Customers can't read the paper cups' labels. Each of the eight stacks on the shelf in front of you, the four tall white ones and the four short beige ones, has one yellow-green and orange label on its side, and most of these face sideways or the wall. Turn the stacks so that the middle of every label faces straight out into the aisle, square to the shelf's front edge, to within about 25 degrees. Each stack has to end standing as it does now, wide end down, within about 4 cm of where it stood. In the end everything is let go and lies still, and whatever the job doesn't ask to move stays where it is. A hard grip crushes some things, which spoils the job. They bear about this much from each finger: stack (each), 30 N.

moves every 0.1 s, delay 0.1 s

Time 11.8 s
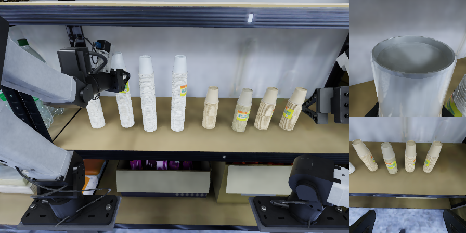C533 R584559341498553585600498503092 L455560406542515590590501457051

L508501496502514503500
L504501498502509502500
L501501499502506502500
L499501500501504502500
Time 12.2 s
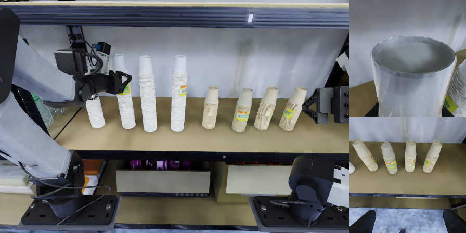C533 R584559341498553585600498503092 L456561405549515586586501450051

L500501499501503502528
L500500499501503502528
L500501499501502502513
L500502499501502502500
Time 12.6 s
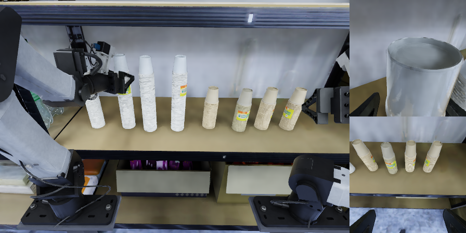C533 R584559341498553585600498503092 L456561406550515585586502449078

L500503498
L500503498
L500503499
L500503499
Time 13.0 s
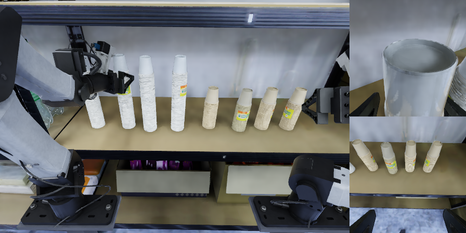C533 R584559341498553585600498503092 L456561406551514585585504448078

L500503499
hold
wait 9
L498503493498500499500
L497504487
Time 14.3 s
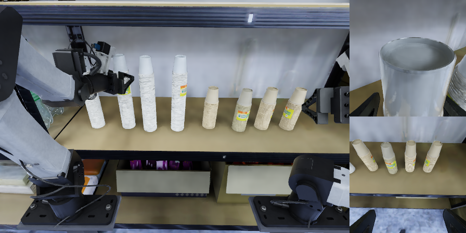C533 R584559341498553585600498503092 L455561405551515585585504448078

L494504473497499498500
L492504463497500498500
L494501469
L495501469500498498500
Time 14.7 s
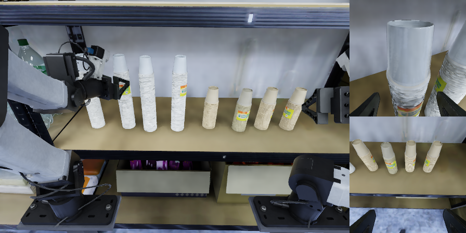C533 R584559341498553585600498503092 L452562396549516586587501450078

L495506465499495497500
L496505471499495497500
L498502477501490498500
L499505479501485498500
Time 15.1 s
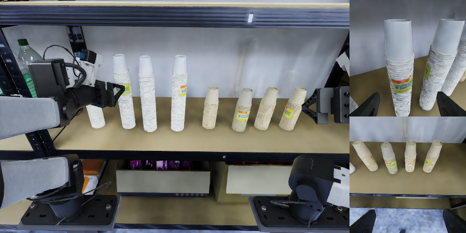C533 R584559341498553585600498503092 L451562385546515588588502453078

L506505482502484498500
L509494489507485499500
L511491500506485497500
L510493507503484496500
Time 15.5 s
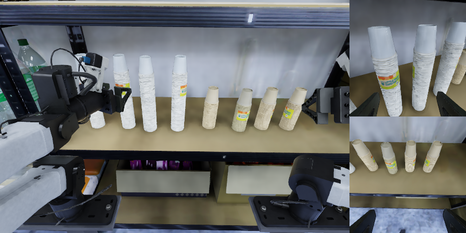C533 R584559341498553585600498503092 L460560378542507591590506458078

L501496509501485496500
L499505510496488498500
L502505509496492499500
L509505508496496500500
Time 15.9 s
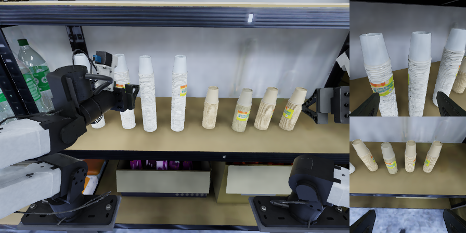C533 R584559341498553585600498503092 L464560380535506593593505464078

L509501507497498499500
L508497505
L508493504500499498500
L508491504500500498500
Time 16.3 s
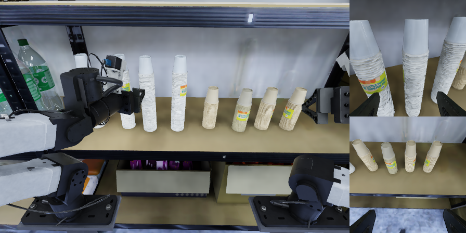C533 R584559341498553585600498503092 L468563382536511593593505463078

L507491505
L508488505501500498500
L508487504
L506486503
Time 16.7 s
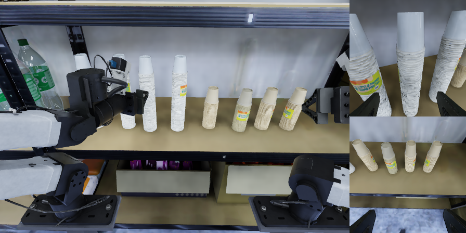C533 R584559341498553585600498503092 L470565383537513592592505462078

L503485503501499497500
L501485503502499497500
L501485503502499497500
L501487502501499497500
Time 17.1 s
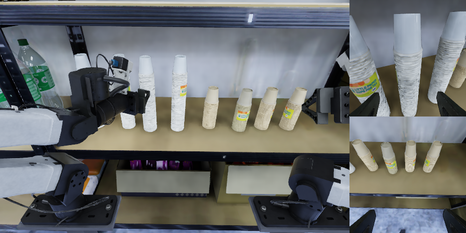C533 R584559341498553585600498503092 L470565383537513592592505462078

L501487502501499497500
L500490502
L500495501
L501498500
